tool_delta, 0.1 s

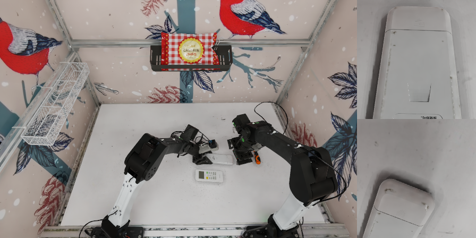R 271 808 449, -9 99 10, 28 12 -95, 79. L 162 871 473, 80 59 -8, -7 -3 -100, 55. Camera 885, 0 77 64, 100 0 0

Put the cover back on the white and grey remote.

R500488488508499498501 L500500500500500500486
